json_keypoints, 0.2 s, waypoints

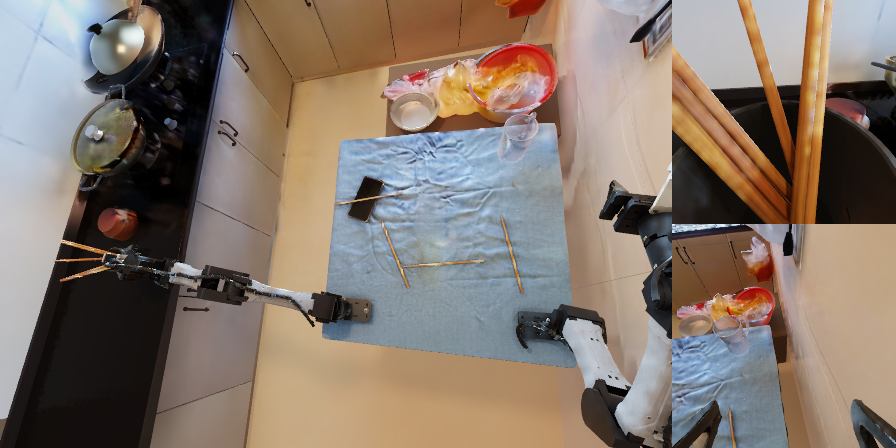R 249 -350 388, 84 -15 -52, -17 -99 0, 93. L 97 1047 217, 12 99 -8, 99 -12 -1, 77. Camera 2 4 1060, 25 30 -92, 8 -95 -29
{"right": {"points": [148.1, -332.7, 450.2, 259.0, -294.6, 388.2, 239.5, -406.1, 388.2]}, "left": {"points": [82.0, 928.4, 226.8, 144.6, 1041.3, 217.1, 48.7, 1053.1, 217.9]}}

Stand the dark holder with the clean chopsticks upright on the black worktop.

{"right": {"points": [148.0, -332.7, 450.5, 258.9, -294.6, 388.4, 239.5, -406.1, 388.4]}, "left": {"points": [82.2, 932.0, 206.0, 125.4, 1046.5, 192.3, 70.4, 1053.9, 192.3]}}
